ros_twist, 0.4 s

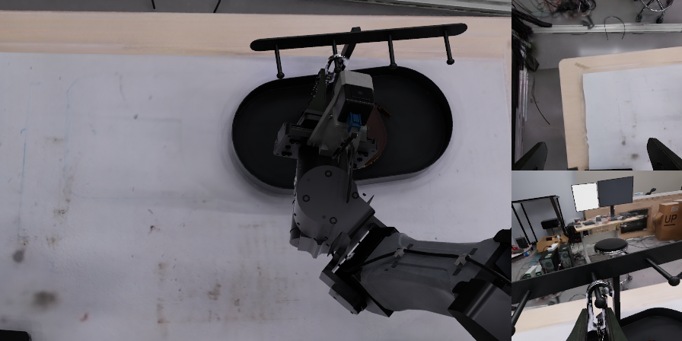R 327 -112 163, 100 -4 -4, -5 -99 -12, 17. L 274 350 322, 49 -1 -87, 0 -100 1, 92. Camera -6 -8 863, 30 -4 -95, 7 -100 6

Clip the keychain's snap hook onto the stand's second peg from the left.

right_twist: {linear: {x: 0.000, y: -0.002, z: 0.001}, angular: {x: -0.01, y: 0.01, z: 0.00}}
right_gripper: {position: 0.000}
left_twist: {linear: {x: 0.000, y: 0.000, z: 0.000}, angular: {x: 0.00, y: 0.00, z: 0.00}}
left_gripper: {position: 0.092}
